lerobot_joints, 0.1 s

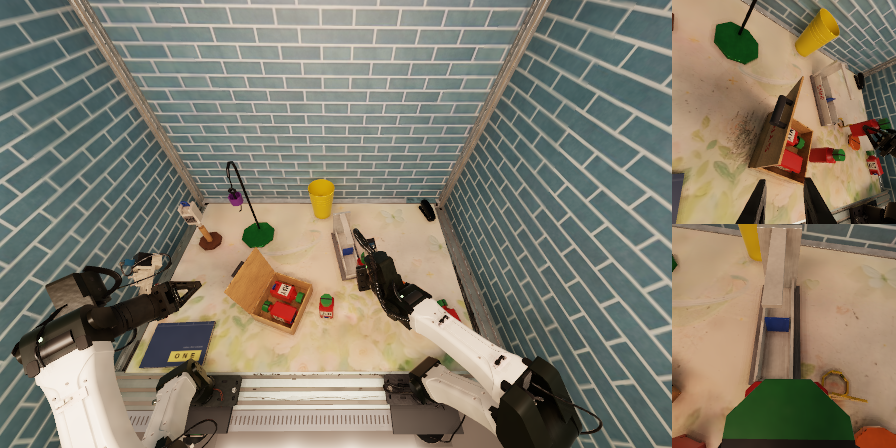R joints 32 66 38 -13 15 12, 309 -161 151, 76 18 -62, 23 -97 0, 46. L joints 36 45 61 -78 49 9, 186 284 270, 70 -42 -57, -1 -81 58, 27. Camera -58 -60 801, 64 -1 -77, -1 -100 1
{"right_j1.pos": 32.4, "right_j2.pos": 65.6, "right_j3.pos": 38.5, "right_j4.pos": -12.7, "right_j5.pos": 14.7, "right_j6.pos": 11.5, "right_grip.pos": 48, "left_j1.pos": 36.5, "left_j2.pos": 44.8, "left_j3.pos": 61.1, "left_j4.pos": -78.1, "left_j5.pos": 49.1, "left_j6.pos": 8.9, "left_grip.pos": 28}

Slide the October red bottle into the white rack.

{"right_j1.pos": 38.6, "right_j2.pos": 65.9, "right_j3.pos": 30.8, "right_j4.pos": -3.0, "right_j5.pos": 23.1, "right_j6.pos": 18.0, "right_grip.pos": 36, "left_j1.pos": 36.5, "left_j2.pos": 44.8, "left_j3.pos": 61.1, "left_j4.pos": -78.1, "left_j5.pos": 49.1, "left_j6.pos": 8.9, "left_grip.pos": 27}
